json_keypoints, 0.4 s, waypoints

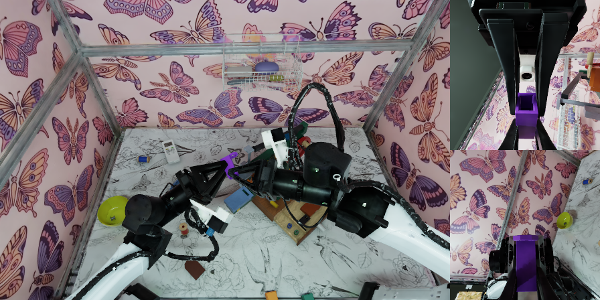R 209 54 414, 34 92 -17, 30 -28 -91, 18. L 228 80 413, 42 -81 41, 30 -30 -91, 17. Camera -108 70 880, 64 1 -77, 0 -100 -2
{"right": {"points": [167.5, -56.4, 435.1, 203.0, 59.7, 431.7, 214.3, 49.1, 397.2]}, "left": {"points": [178.2, 177.9, 364.0, 233.7, 74.6, 395.7, 222.5, 85.8, 429.6]}}

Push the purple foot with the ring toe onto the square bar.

{"right": {"points": [168.3, -56.6, 434.9, 204.8, 58.3, 427.1, 213.0, 50.7, 402.1]}, "left": {"points": [178.6, 177.8, 362.5, 231.9, 76.1, 399.9, 224.0, 84.0, 423.5]}}
